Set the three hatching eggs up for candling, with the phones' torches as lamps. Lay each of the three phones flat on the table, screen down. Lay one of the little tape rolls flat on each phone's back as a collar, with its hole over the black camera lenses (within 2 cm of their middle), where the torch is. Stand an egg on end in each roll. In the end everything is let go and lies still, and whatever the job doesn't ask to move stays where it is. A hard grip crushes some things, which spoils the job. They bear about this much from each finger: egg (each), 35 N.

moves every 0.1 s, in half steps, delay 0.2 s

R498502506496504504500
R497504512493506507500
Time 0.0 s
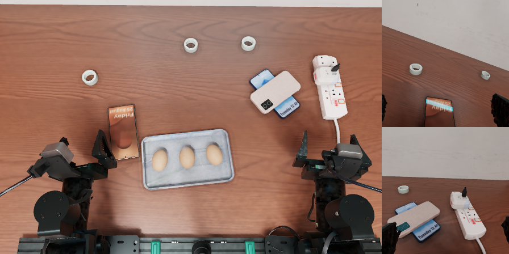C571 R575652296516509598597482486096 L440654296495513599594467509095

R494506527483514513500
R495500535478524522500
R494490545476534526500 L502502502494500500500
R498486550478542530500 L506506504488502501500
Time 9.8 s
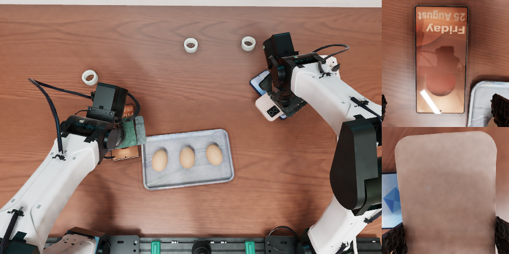C571 R564684330527594520561500421075 L453679305494594533598500518095

R493460444514506501500
R494458472516506501500
R496464476516506501500 L500508502500502502500
R497472468516506501500 L500514504
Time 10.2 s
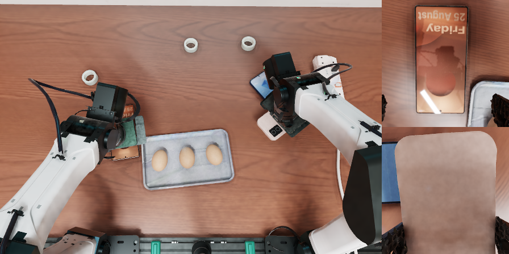C571 R564685317527595516561496421075 L453679305494594533598500518095

R498480450514506501500 L498522502
R494472478518506501500 L496520494
R493484487520506500500 L495538492496502502500
R495496488520506500500 L493554491496504502500
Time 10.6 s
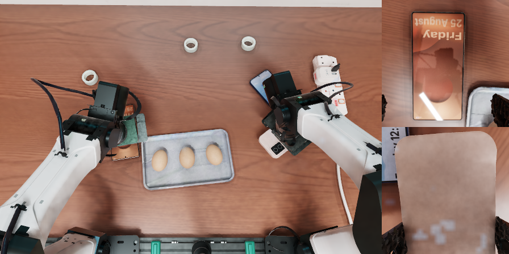C571 R565687305528595512561493421075 L454680307494594535598499518095

R498504478516508501500 L490568481490504503500
R498492496516508501500 L487560469486504503500
R495492514520506500500 L490554473488502503500
R492494525522504500500 L492550475492502503500
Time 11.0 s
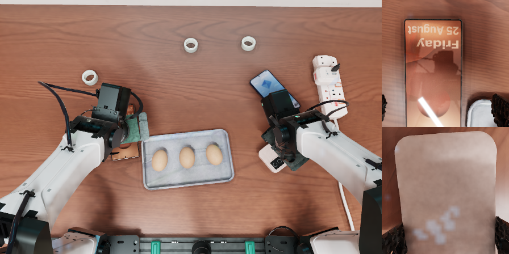C571 R565692296528595510560491421075 L455685310495593537599499516095

R494498523518504501500 L490554471490502503500
R496494522518506501500 L489550467488502503500
R494494527518506501500 L490544471490502503500
R494492527516504499500 L490538473490500503500
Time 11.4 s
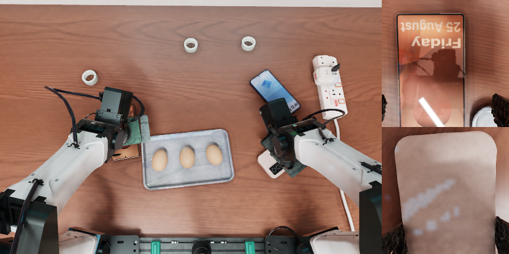C571 R565695295528595512560493420075 L455690310495593537599499515095

R494494529516504499500 L490538471490500503500
R496496530514504499500 L489538469490500503500
R496500528514504499500 L489540469490500503500
R498500526512504499500 L489536469490500503500
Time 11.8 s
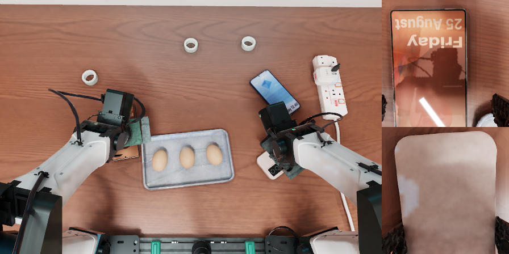C571 R565697295527595514560495420075 L455692310495593537599499515095

R498498522510504499500 L489530469490500503500
R497498518508504499500 L489524469490500503500
R497498518508504499500 L490522471492500501500
R497498518508504499500 L490522471492500501500
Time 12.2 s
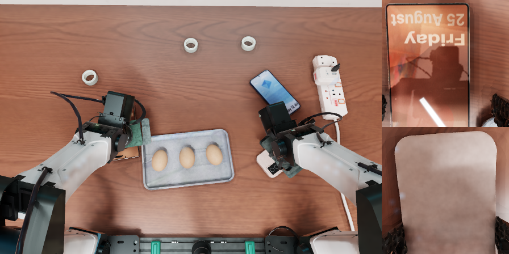C571 R565697296527595516560496420075 L455694310495593537599499515095

R497498518508504499500 L490522471492500503500
R497498518508504499500 L492516477494500502500
R497498518508504499500 L493508489
R497498518508504499500 L495506490
R497498518508504499500 L498502496
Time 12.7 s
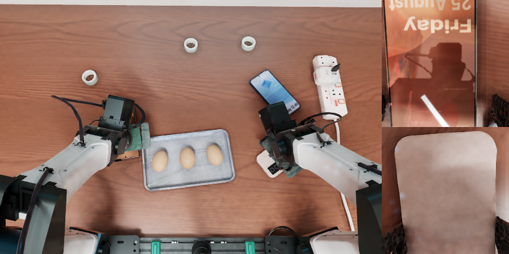C571 R565697296527595516560496420075 L454697307494594534599500515095

R497498518508504499500
R497498518508504499500
R497498518508504499500
R497498518508504499500
R497498518508504499521 L500500498500500500495
R497498518508504499521 L500500498500500500495
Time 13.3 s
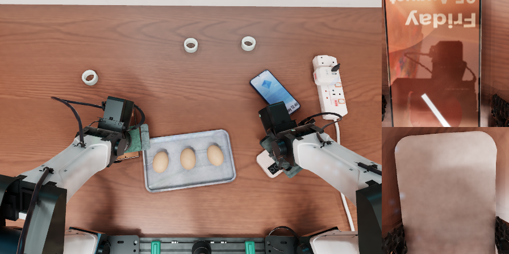C571 R565697296527595516560496420075 L454697307494594534599501515095

R495498516506504500512 L500500498500500500490
R495498516506504502500 L498498500500500500490
R495498516506504502500 L498500500500500500490
R495498514 L498498500500500502490
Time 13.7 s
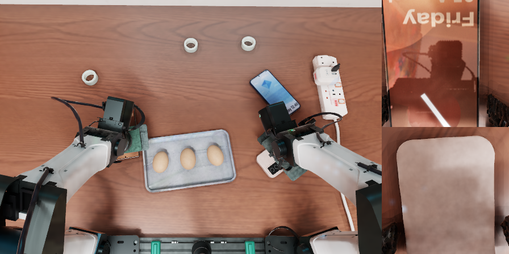C571 R565697296528594517559497419094 L454697307495594534599500514082

R495498510 L496498500500498502490
R497498510 L496498500500498502490
R497498510 L496498500500498502495
R497498508 L496498500500498502495
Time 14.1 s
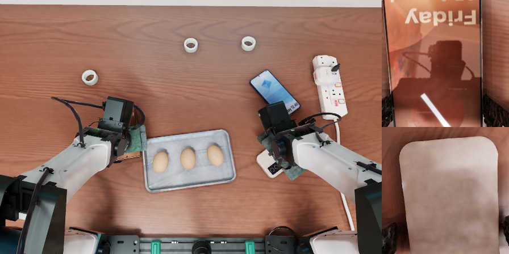C571 R565697297528594518558498419095 L454697306495594534599500514078

R495486514508500501500 L498498500500498500495
R494474521512500503500 L498498500500498500505
R488446531525498508500
R485420541535498511500
R485422539535498511500
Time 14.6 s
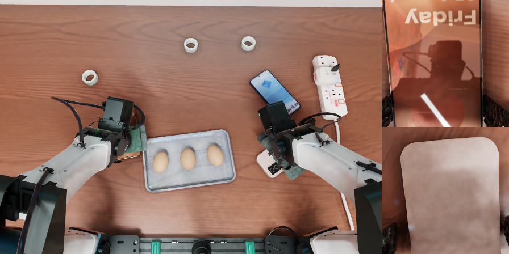C571 R565696298528594519558499419095 L454697306495594534599500514078

R483422534533496515500 L499488508506500500500
R480422530532492521500 L501476512510500499500
R470420529533484531500 L504450520518500495500
R464428523529476538500 L511426533527502490500
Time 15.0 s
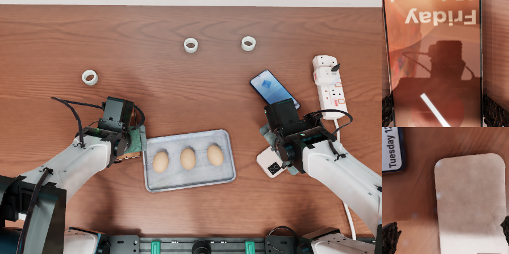C571 R562685302521591535558517420095 L453697306494594533599501515078

R457442516523470540500 L519414537530502479500
R449448514521466542500 L529416532526504470500
R443450515522464544500 L542428523516508455500
R441448513524462546500 L556432522514512445500
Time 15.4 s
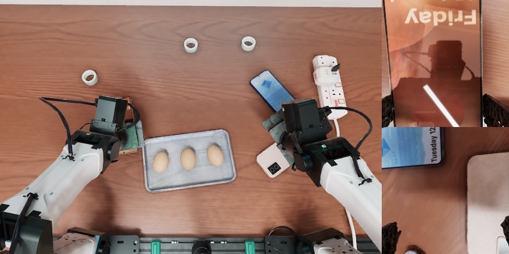C571 R558677306500588547560538429095 L453687308498590543599494516078

R439448509524462546500 L570430524513514439500
R437444509524462546500 L580424526513516435500
R434444507526462546500 L584418527513516433500
R434442507526462546500 L585412531514514431500
